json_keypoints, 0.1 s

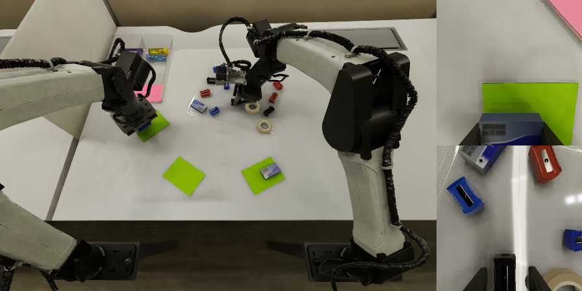R 470 -54 24, 1 47 -88, 100 -1 1, 38. L 370 246 35, 21 17 -96, 66 -75 1, 51. Camera 59 -7 541, 42 2 -91, 0 -100 -3
{"right": {"points": [468.1, -111.0, 130.2, 440.7, -54.0, 24.2, 498.3, -54.6, 24.6]}, "left": {"points": [344.9, 225.3, 150.5, 393.0, 219.9, 35.2, 346.2, 272.7, 34.8]}}

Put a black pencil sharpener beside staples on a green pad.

{"right": {"points": [466.1, -113.0, 125.4, 438.3, -57.2, 19.0, 495.1, -58.4, 18.7]}, "left": {"points": [344.8, 225.8, 139.6, 388.3, 225.8, 23.9, 349.1, 270.5, 24.4]}}
